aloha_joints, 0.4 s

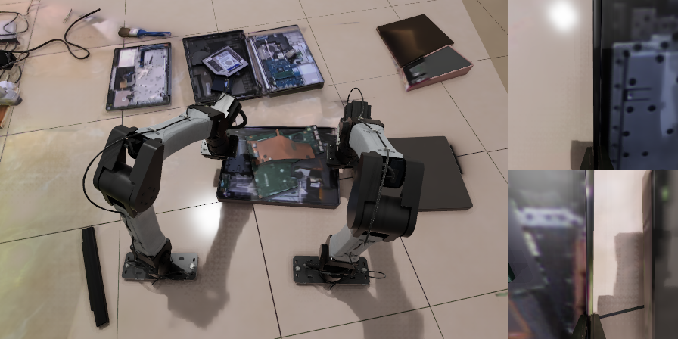R joints -8 91 56 -43 0 -4, 305 -275 51, 20 -4 -98, -8 -100 2, 5. L joints -27 103 70 -46 -4 -21, 327 77 52, 19 -3 -98, -10 -99 1, 5. Camera -146 -41 847, 47 2 -88, 2 -100 -1
[-0.467, 1.801, 1.216, -0.807, -0.062, -0.358, 0.05, -0.140, 1.592, 0.971, -0.747, 0.007, -0.069, 0.05]

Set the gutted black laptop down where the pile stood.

[-0.467, 1.825, 1.214, -0.814, -0.067, -0.365, 0.32, -0.140, 1.632, 0.979, -0.762, -0.011, -0.076, 0.32]
